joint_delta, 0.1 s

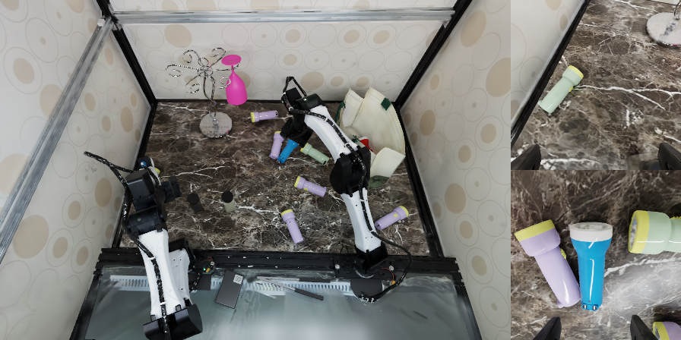R joints 28 139 138 -80 0 59, 447 -70 109, 15 8 -99, -50 -85 -15, 56. L joints 20 34 42 -48 3 3, 206 377 201, 72 23 -65, 30 -95 0, 91. Camera -178 44 985, 49 3 -87, 3 -100 -2

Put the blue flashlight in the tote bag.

R495516465550500511501 L500500500500500500501
